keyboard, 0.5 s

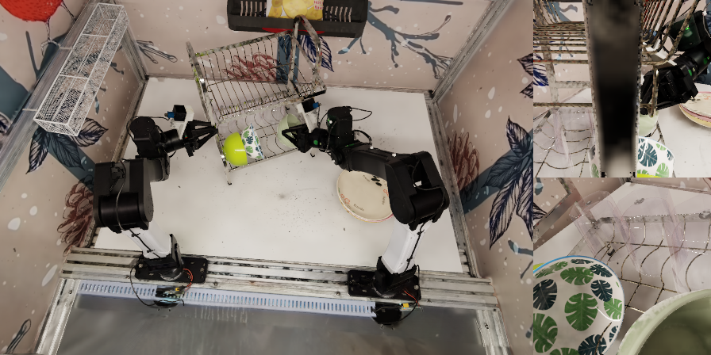R 76 809 588, -83 34 45, 56 40 72, 10. L -144 736 547, 93 0 37, 37 -1 -93, 18. Camera 951, 1 88 47, 100 -1 0

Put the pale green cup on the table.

R> a10 r22 s47 i5 e3 x10 L> x18
